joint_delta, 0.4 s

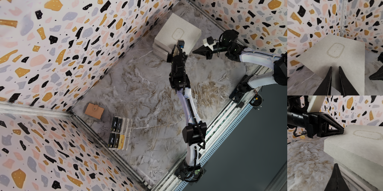R joints -8 85 40 23 -51 -10, 389 -229 188, 70 68 -22, 68 -72 -10, 0. L joints -40 134 121 -6 16 5, 484 -167 233, 52 -79 -32, -84 -55 0, 16. Camera 367 282 1164, 10 -13 -99, -79 -62 0

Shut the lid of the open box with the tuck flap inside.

R502514512519490506500 L502509504480500506501
